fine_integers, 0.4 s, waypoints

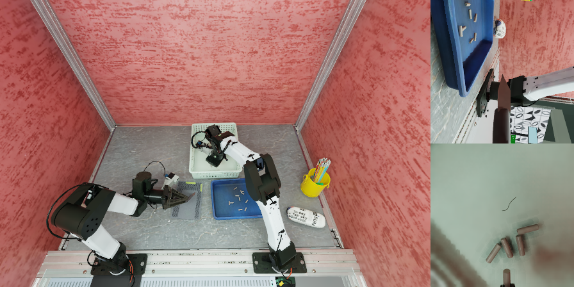R 443 -58 51, 23 16 -96, 84 -54 11, 3. L 217 65 102, -5 -99 -14, 2 -14 99, 10. Camera -133 -58 888, 64 -1 -77, -1 -100 0
44274,-5756,5091,-26935,-14951,-4368,344,21738,6488,10225,17104,-238,-599,954

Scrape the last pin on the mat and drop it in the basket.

46522,-6318,4410,-27095,-15270,-4851,2382,21749,6484,10297,17094,-275,-559,0
